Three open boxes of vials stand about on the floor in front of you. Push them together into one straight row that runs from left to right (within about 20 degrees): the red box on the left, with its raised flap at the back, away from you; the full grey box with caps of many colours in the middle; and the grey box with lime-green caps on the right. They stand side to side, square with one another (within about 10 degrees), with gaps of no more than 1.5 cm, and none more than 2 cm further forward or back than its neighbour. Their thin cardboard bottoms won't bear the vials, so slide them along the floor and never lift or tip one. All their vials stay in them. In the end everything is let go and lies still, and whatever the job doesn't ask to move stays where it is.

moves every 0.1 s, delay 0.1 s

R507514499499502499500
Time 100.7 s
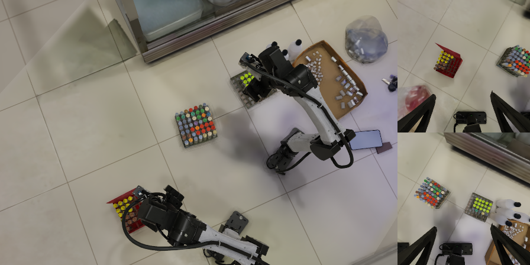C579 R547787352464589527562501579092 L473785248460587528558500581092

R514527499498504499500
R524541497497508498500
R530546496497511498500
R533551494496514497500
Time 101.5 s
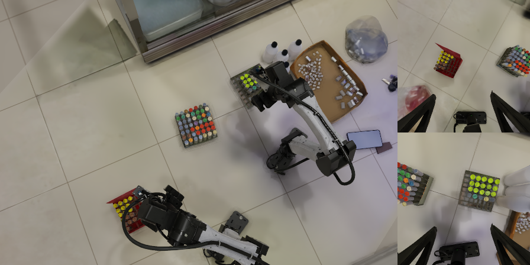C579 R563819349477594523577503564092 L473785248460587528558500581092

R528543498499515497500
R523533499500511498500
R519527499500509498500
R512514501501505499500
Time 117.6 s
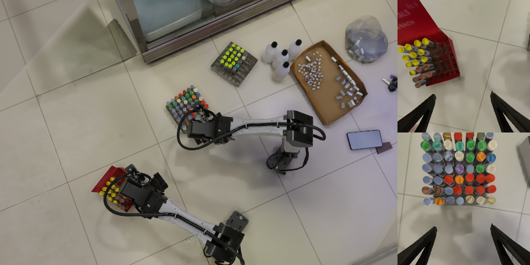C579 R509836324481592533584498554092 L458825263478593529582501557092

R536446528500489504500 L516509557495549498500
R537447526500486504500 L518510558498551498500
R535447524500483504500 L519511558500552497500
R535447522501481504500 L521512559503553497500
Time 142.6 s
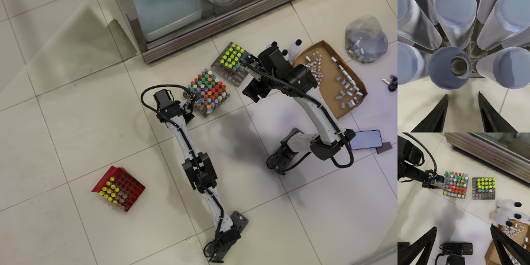C579 R547787351464589527561501579092 L489858338534589532571498429049

L517489506502502498500
L516489506502503498500
L514489505503503498500
L512489505503502498500
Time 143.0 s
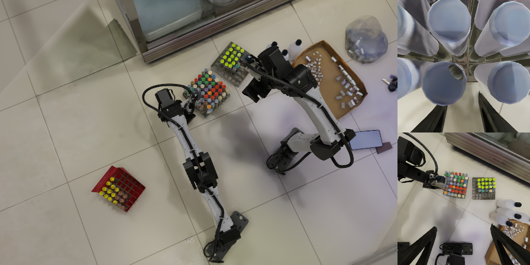C579 R547787351464589527561501579092 L491858338534589531570498429049

L511489504503502498500
L511489504503502498500
L511490504502502498500
L508490503502501498500
L505490503503501498500
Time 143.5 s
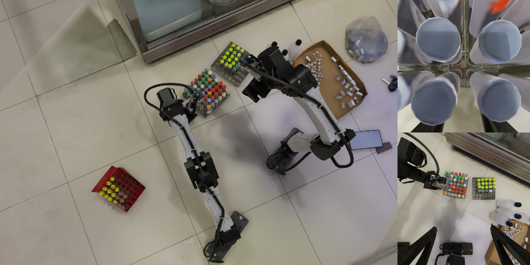C579 R547787351464589527561501579092 L493858339534589531569498428049

L502490501
L501491501
L500492500
L499491501
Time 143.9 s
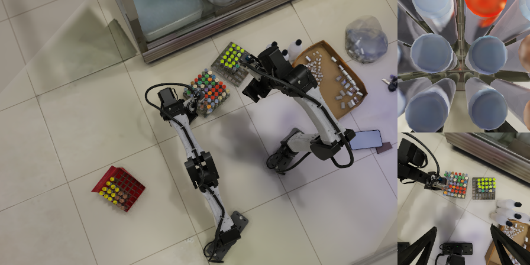C579 R547787351464589527561501579092 L494858339537588531569497428049

L498492501
L498494502
L498497501
hold
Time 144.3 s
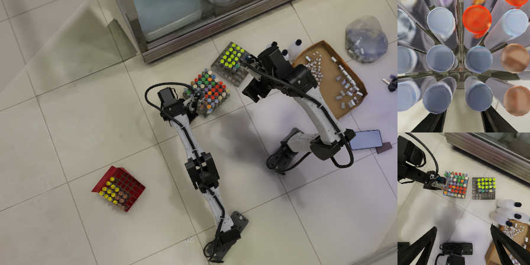C579 R547787351464589527561501579092 L494855339536587532569498427049

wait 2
L504501504
L508501507
L513501508499497500500
L517502509499495500500
L519502507499493500500
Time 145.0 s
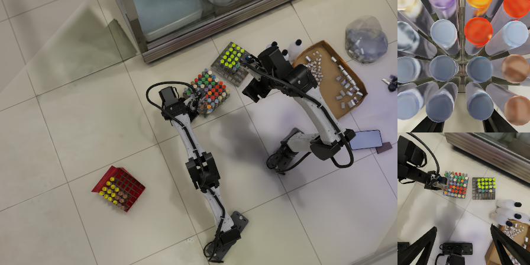C579 R547787351464589527561501579092 L495855341536587534569499428049

L520502504498491500500
L525502505498491499500
L531502507498491498500
L530502507498494497500
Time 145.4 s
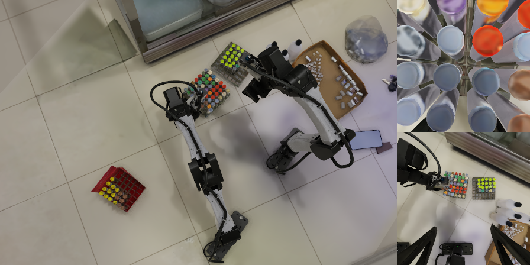C579 R547787351464589527561501579092 L497855341529588537576502435049

L532502506498495496500
L530502506499496496500
L529502506499496496500
L527501506500497496500
